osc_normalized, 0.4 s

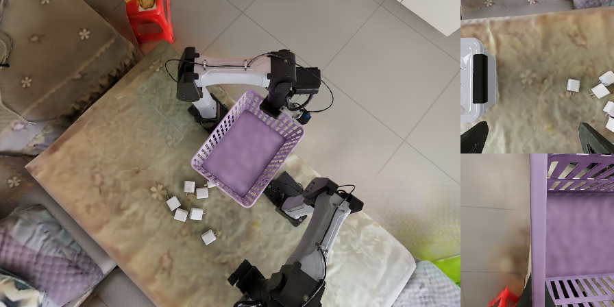R -159 -45 207, 4 17 -98, 98 19 7, 3. L 277 269 300, 46 -1 -89, -3 -100 0, 92. Camera 128 47 987, -10 -11 -99, -74 67 0

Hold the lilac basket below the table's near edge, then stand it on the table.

[-0.308, -0.199, -0.003, -0.001, 0.009, 0.194, 1.00, 0.000, 0.000, 0.000, 0.000, 0.000, 0.000, -1.00]
